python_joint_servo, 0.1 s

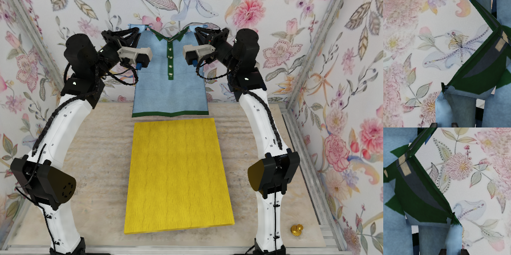R joints 14 122 140 -5 -29 -85, 552 -84 520, 71 68 19, -16 -12 98, 11. L joints -13 112 124 2 24 85, 530 105 529, 77 -60 23, 20 -12 -97, 11. Camera -133 -64 877, 64 0 -77, 0 -100 0
right.servo_j([0.247, 2.126, 2.444, -0.095, -0.508, -1.487])
right.gripper.move(0.011)
left.servo_j([-0.228, 1.949, 2.168, 0.032, 0.416, 1.487])
left.gripper.move(0.011)

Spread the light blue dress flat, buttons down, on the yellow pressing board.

right.servo_j([0.243, 2.113, 2.466, -0.042, -0.537, -1.483])
right.gripper.move(0.007)
left.servo_j([-0.220, 1.948, 2.202, 0.061, 0.438, 1.484])
left.gripper.move(0.008)
